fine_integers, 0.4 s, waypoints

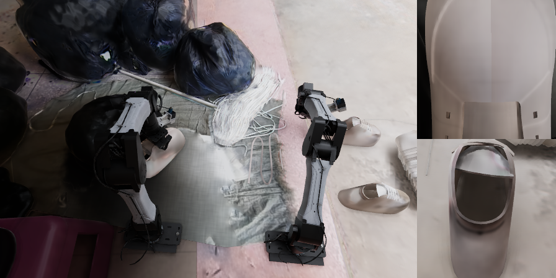R 500 -454 61, -3 -85 -52, -100 0 5, 94. L 322 284 96, -1 -1 -100, -55 -83 1, 85. Camera -110 49 844, 53 3 -85, 8 -100 1
49950,-45376,6116,16086,-15712,8481,9403,32165,28433,9588,29983,-8998,-112,8461

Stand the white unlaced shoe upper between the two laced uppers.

50241,-45568,7684,15804,-15859,8853,9460,32140,27472,12882,30024,-9014,-240,5040
